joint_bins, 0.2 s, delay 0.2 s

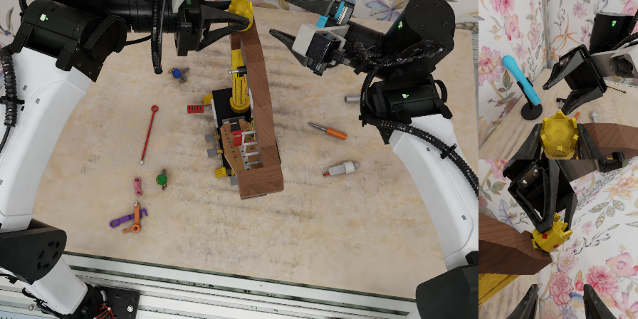R joints 16 115 98 18 -56 -46, 491 -18 348, 31 95 1, 64 -22 74, 45. L joints -13 115 123 -35 56 22, 469 46 375, 29 -92 -26, -95 -30 2, 34. Camera 159 1 764, 25 4 -97, 13 -99 -1

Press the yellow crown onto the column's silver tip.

128 128 128 128 128 128 125 126 128 127 129 128 129 0
